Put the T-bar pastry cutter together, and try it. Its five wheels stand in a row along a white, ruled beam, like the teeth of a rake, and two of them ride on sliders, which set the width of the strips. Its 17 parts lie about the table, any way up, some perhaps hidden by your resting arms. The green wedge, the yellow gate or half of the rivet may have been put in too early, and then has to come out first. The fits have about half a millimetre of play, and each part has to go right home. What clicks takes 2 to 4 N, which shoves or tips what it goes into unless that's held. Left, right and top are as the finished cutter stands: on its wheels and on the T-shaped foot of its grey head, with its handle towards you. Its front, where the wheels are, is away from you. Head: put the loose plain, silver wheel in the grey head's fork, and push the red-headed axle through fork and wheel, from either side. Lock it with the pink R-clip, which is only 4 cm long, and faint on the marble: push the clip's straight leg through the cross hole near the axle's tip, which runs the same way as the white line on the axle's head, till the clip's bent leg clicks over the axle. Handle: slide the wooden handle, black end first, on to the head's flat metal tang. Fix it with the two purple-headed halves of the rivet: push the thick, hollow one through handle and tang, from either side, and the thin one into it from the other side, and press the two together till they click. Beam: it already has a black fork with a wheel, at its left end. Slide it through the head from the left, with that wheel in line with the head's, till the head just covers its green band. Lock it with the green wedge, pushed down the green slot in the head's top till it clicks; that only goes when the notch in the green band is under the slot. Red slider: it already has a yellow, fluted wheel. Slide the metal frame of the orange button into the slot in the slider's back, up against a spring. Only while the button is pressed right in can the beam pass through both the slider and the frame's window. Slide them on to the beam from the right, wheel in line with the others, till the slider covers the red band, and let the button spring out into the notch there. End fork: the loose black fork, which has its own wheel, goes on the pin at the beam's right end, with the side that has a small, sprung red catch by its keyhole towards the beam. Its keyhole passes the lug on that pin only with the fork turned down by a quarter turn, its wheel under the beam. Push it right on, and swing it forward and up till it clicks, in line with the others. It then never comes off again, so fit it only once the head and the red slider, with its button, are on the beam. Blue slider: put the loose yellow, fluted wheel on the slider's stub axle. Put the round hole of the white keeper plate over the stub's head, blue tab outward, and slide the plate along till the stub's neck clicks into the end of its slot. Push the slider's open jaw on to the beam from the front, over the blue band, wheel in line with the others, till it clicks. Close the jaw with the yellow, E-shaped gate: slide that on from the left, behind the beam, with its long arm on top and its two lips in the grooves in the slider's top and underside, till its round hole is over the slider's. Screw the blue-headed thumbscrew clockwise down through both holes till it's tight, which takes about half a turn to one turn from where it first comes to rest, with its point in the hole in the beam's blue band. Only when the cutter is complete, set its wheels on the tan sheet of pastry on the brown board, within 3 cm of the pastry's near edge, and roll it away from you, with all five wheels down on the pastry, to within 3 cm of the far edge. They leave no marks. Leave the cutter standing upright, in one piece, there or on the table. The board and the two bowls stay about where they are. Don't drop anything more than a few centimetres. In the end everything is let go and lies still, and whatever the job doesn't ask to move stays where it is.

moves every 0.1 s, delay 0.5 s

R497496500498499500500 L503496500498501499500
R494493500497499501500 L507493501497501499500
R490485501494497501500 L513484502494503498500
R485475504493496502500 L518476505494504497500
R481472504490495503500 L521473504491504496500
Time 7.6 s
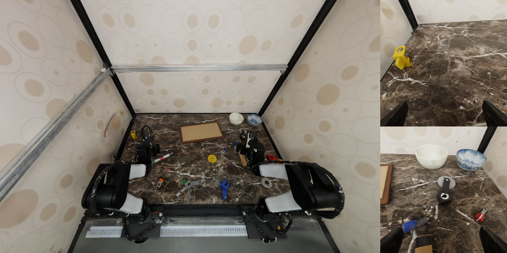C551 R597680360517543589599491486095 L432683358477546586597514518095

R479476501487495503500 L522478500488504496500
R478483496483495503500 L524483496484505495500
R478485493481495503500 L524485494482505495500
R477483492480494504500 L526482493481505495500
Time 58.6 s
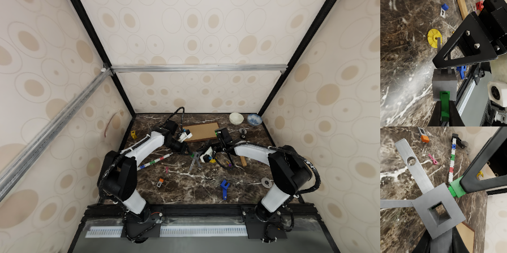C551 R513673337415552502458430558021 L503665330573568489559431458010

R508516500498503494490 L498484507508498500491
R509516499498503494490 L498485507508498500491
R509516499497503493490 L498485507508498500491
R509516499498503493490 L498485507508498500491
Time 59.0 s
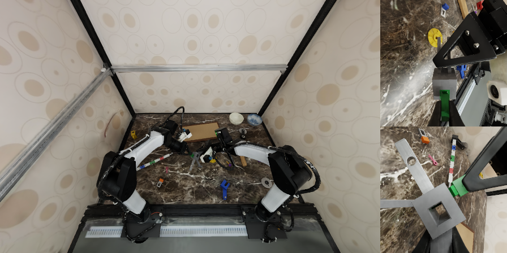C551 R513673337414552501458429557021 L503664330572569489559431458010

R509516499498503493490 L498485507508498500491
R508516499498503494490 L498485507508498500491
R509516499497503493490 L499486507507498500491
R509517499497503493490 L500488506506498499491
R510519498496504492490 L502492506504499498491
R511521497496504492490 L503493506503500498491
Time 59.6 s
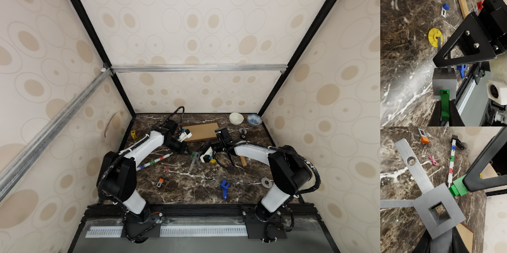C551 R513673337414552501458429557021 L502664330572569490560432458010

R511521497495504492490 L503494505503500498491
R511521497495504492490 L503494505503500498491
R511522497495504491490 L503495505503500498491
R511522496495504491490 L503495505503500498491
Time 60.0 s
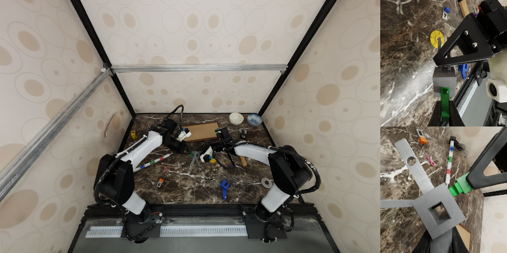C551 R512671338413550502459427555021 L501662331570571493562434457010

R511522497495504491490 L503495505503500498491
R511522496495504491490 L503495505503500498491
R511522496495504491490 L503495505503500498491
R511522497495504491490 L503495505503500498491
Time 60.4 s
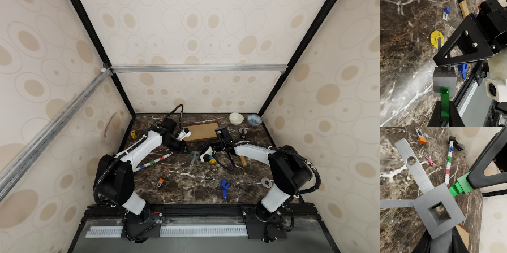C551 R512671338413550502460427555021 L501661331570571494562434457010

R511522496495504491490 L503496505503500498491
R511523496495504491490 L503496504503500498491
R511523496494504491490 L503496504503500498491
R511523496494504491490 L503496504503500498491
R511523495494504491490 L503496503503500498491
R511523495494503491490 L503497503503501498491
R511523495494503491490 L502497503503501498491
R511524494494503491490 L503497503503501498491
R511524494494503491490 L503497502502501498491
R511524494494503491490 L502498502502501498491
R511524494494503491490 L502498502502501498491
R511524494494503491490 L502497502502501498491
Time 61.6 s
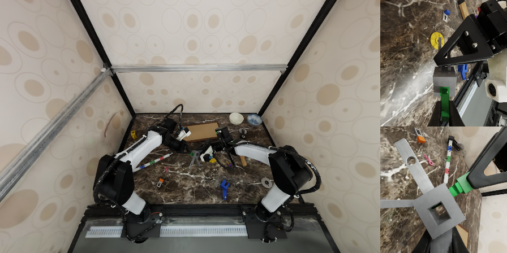C551 R512671339413549503460426554021 L501661331571571494562434457010

R511524494494503491490 L502498502502501498491
R511524494494503491490 L503497502502501498491
R510524494494503491490 L503498502502501498491
R511524494494503491490 L502497502502501498491
R511524494494503491490 L502497502503501499491
R511524494494503491490 L502497502504500500491
R511524494494503491490 L501497501505499500491
R511524494494503491490 L500497501505499499491
R511526493493503490490 L500499500504500497491
R512529491492503490490 L500503500502501496491
R512531491491503489490 L500505500499503496491
R512531491491503489490 L500505500498505497491
R512531490491503489490 L500504499497506498491
R512531490491503489490 L501505499496506500491
R512531490491503489490 L503506499496505502491
